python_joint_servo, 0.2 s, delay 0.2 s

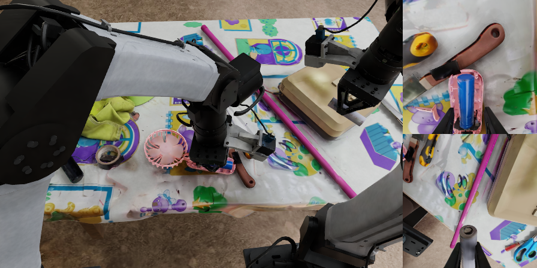R joints -25 85 74 -78 -4 -68, 235 -327 167, 5 6 -100, 68 -74 -1, 18. L joints -53 116 79 -48 5 54, 221 -94 33, -1 -13 -99, -95 31 -3, 37. Camera -84 -1 570, 57 -12 -82, -12 -99 6
right.servo_j([-0.443, 1.480, 1.290, -1.360, -0.066, -1.188])
right.gripper.move(0.018)
left.servo_j([-0.931, 2.024, 1.383, -0.831, 0.088, 0.942])
left.gripper.move(0.037)

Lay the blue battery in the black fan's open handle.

right.gripper.move(0.003)
left.servo_j([-0.928, 2.032, 1.367, -0.797, 0.089, 0.936])
left.gripper.move(0.036)
